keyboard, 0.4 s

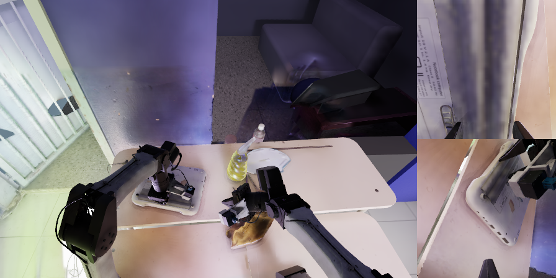R 72 677 344, -74 61 30, -32 -70 64, 0. L -148 747 394, 0 100 -1, -20 -1 -98, 46. Camera 800, 1 73 68, 100 -2 0

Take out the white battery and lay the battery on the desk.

L> f1 x1
